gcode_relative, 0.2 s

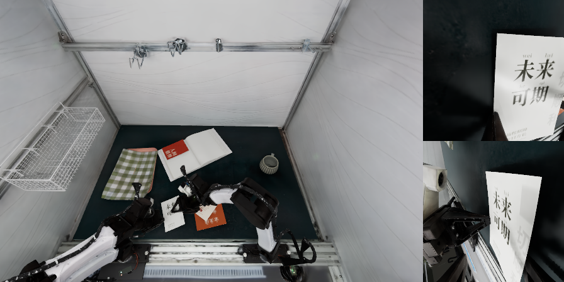R 167 95 48, -28 78 -57, 17 -54 -82, 62. L 138 174 13, 31 -45 -84, 28 -80 53, 0. Camera -106 -63 915, 63 0 -78, 0 -100 0

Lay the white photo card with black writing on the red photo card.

T1 G91 G1 X0.0 Y0.0 Z0.0 A0.0 B0.0 C0.0 S61.7
T2 G91 G1 X0.0 Y0.0 Z0.0 A0.0 B-0.3 C0.0 S0.0
